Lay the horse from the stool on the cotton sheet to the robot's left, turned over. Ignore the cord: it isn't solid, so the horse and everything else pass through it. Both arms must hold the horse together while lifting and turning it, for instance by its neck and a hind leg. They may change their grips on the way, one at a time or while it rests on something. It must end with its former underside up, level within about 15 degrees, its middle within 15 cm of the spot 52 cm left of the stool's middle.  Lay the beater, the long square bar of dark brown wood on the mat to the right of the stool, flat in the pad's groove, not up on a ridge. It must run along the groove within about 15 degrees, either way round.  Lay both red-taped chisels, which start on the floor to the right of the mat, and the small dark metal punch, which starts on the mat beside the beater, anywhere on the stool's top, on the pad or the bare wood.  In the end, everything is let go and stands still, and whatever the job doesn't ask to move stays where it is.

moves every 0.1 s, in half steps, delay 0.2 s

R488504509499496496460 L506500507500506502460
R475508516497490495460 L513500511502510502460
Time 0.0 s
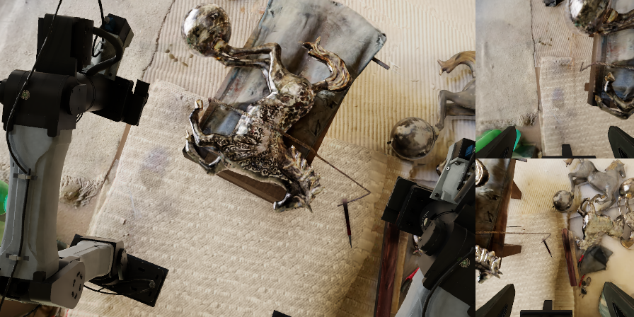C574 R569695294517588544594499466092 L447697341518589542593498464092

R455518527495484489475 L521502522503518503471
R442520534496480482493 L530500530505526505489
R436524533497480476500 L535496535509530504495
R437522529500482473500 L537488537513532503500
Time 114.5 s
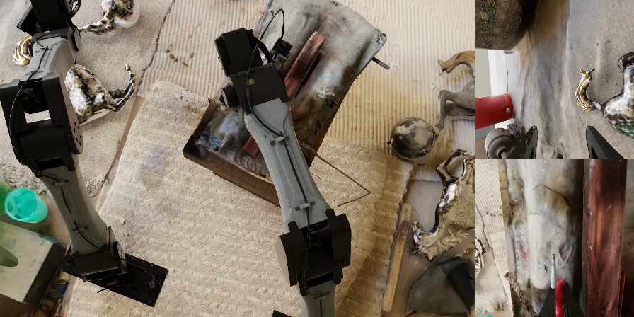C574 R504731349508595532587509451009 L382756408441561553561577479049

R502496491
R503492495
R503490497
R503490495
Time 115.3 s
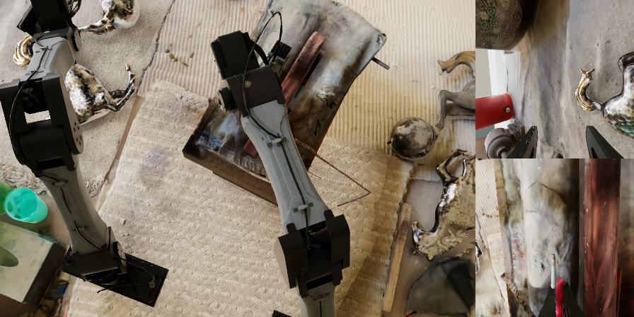C574 R505731348511594532586507450009 L382756408441561553561577479049

hold
R500500500500500502515
R500500500500500502515
R498500500500500502512
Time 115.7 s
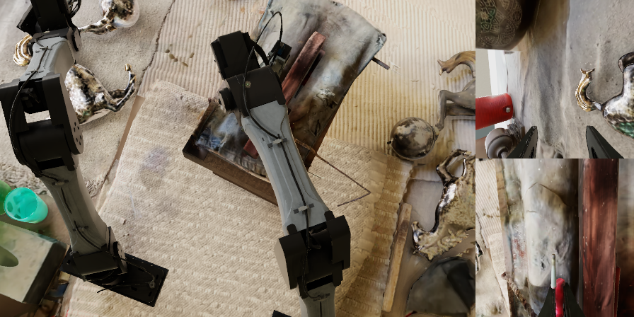C574 R505731348511594532586507450017 L382756408441561553561577479049

hold
hold
hold
R498486500504500499500
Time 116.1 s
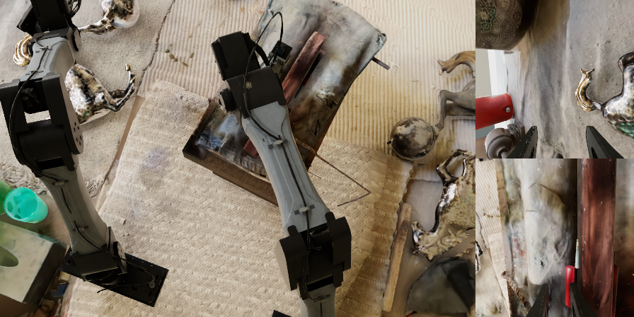C574 R505730347511594532586507450023 L382756408441561553561577479049

R498470500507500496500
R499432486516502488500
R500398475524506480500
R502386463524508478500
R508394455521512477500
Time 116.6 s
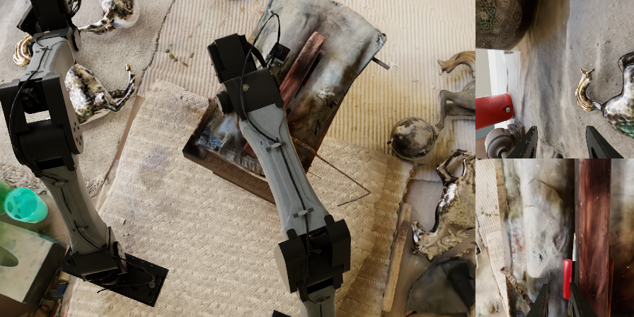C574 R503723343516592535587503451023 L382756408441561553561577479049

R514430470514512482540
R512458489511510487540
R511478504508508492526
R508484506507504494508
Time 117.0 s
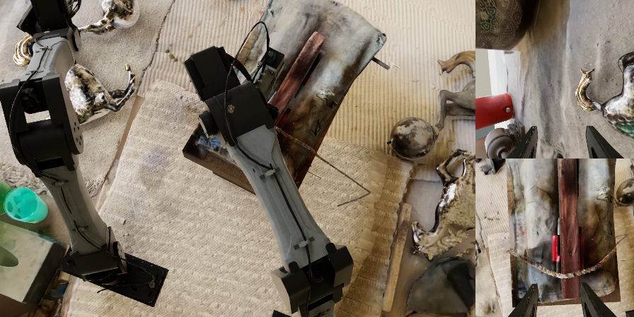C574 R504714337524589539586499449063 L382756408441561553561577479049

R506486507507502496500
R504486507505502497500
R503486505505502497500
R501488506505502497500
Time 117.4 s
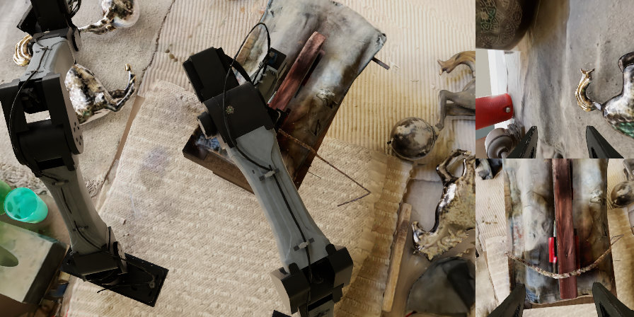C574 R504713337526588539585498447070 L382756408441561553561577479049

R501492506
R501494504
hold
R500504502
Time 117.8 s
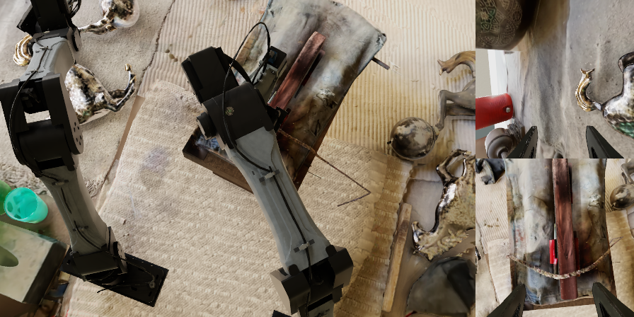C574 R505711337527587541585499447070 L382756408441561553561577479049

R500508500
R498508500
R498508500
R498508500
R500508500
R500508500
R500508500
R500508500
R500508500
R500508500
R500506500
R500506500
R500504500
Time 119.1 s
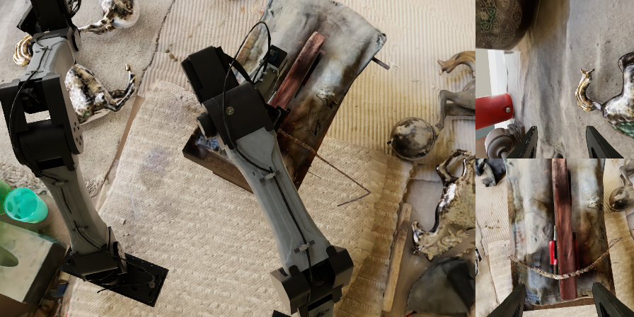C574 R505711337527587542585499447070 L382756408441561553561577479049

hold
hold
hold
hold
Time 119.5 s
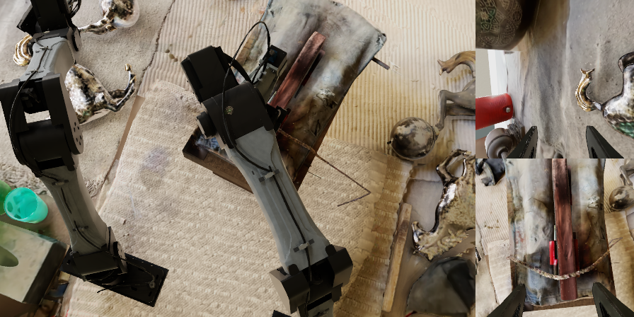C574 R505711338528587541585498447070 L382756408441561553561577479049

hold
hold
hold
hold
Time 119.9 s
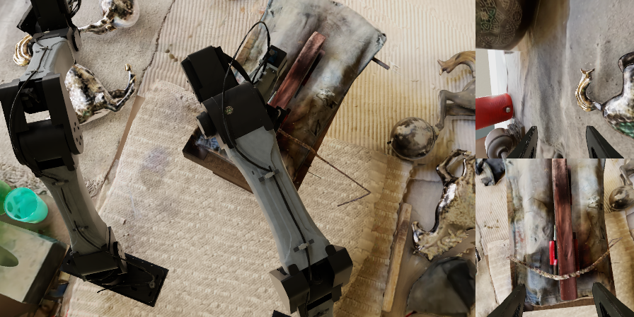C574 R505711338528587541585498447070 L382756408441561553561577479049

hold
hold
hold
hold
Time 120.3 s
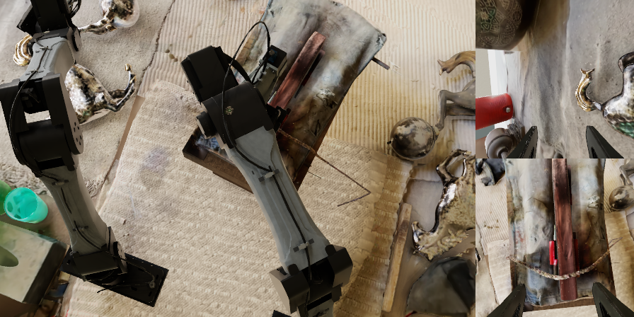C574 R505711338528587541585498447070 L382756408441561553561577479049

hold
hold
hold
hold
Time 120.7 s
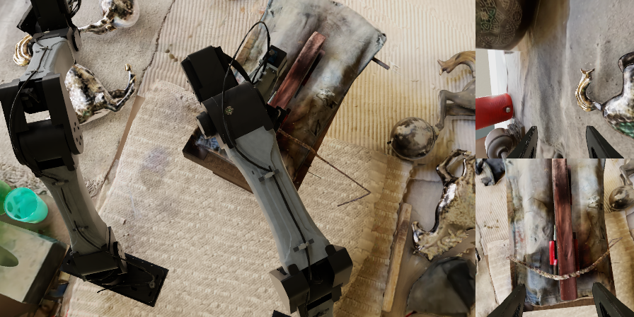C574 R505711338528587541585498447070 L382756408441561553561577479049

done
